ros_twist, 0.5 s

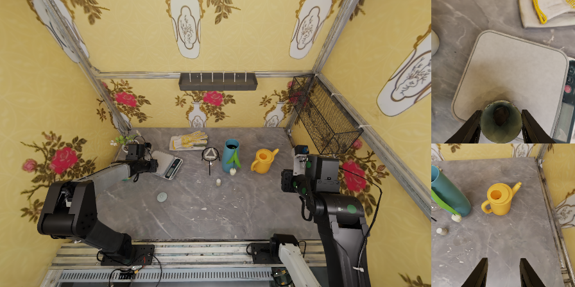R 212 -324 293, 70 -6 -71, -8 -100 0, 34. L 401 291 71, 56 -2 -83, -3 -100 0, 44. Camera -60 -59 800, 64 0 -77, -1 -100 -1

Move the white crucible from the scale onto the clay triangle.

right_twist: {linear: {x: 0.000, y: 0.000, z: 0.000}, angular: {x: 0.00, y: 0.00, z: 0.00}}
right_gripper: {position: 0.034}
left_twist: {linear: {x: -0.020, y: -0.018, z: 0.086}, angular: {x: 0.02, y: 0.11, z: -0.01}}
left_gripper: {position: 0.000}
